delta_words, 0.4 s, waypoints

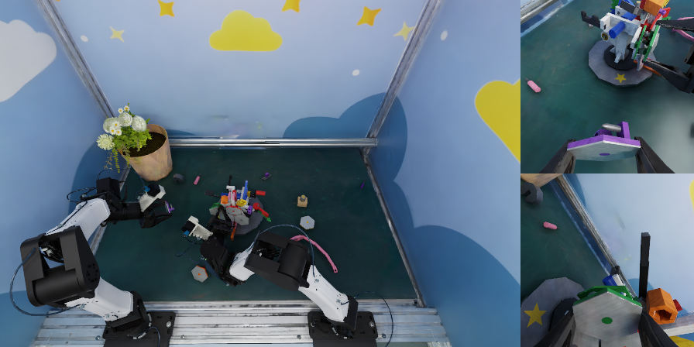R -148 764 444, -7 1 100, 51 -86 4, 53. L -324 745 451, 73 56 40, 48 0 -88, 54. Camera 889, 0 77 63, 100 0 0

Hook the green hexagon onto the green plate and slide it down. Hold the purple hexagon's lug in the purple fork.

R left 1 away 6 tipaway 0 close 41 L close 41
